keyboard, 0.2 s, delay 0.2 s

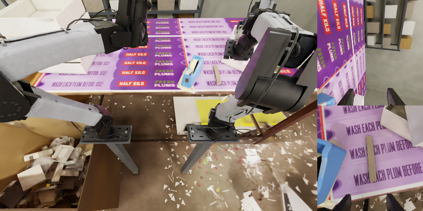R 323 373 536, 10 83 55, 98 0 -18, 47. L -75 241 550, 0 27 96, 0 -96 27, 44. Camera 552, -1 81 58, 100 1 0

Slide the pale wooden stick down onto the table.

esc
